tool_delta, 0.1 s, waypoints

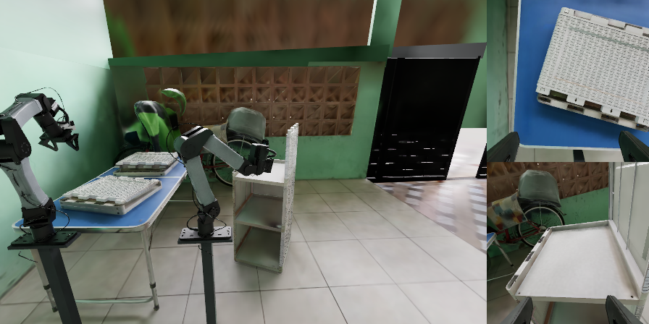R 91 313 1031, 17 13 98, 97 18 -19, 67. L -827 234 978, -1 89 45, 100 -1 5, 92. Camera 537, 0 29 96, 100 0 0

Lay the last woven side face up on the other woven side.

R502556504496500499501 L500500500
